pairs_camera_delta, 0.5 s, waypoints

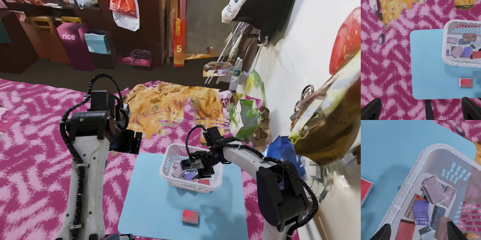R 51 219 834, -58 54 61, -28 -83 48, 65. L -187 80 641, 3 29 96, 99 11 -7, 94. Camera 934, 3 -68 -73

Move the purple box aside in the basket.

R: position x=+5 y=+8 z=+73 rotation rx=+8.5 ry=-14.9 rz=+1.9 grip=+1 | L: position x=+0 y=+0 z=+0
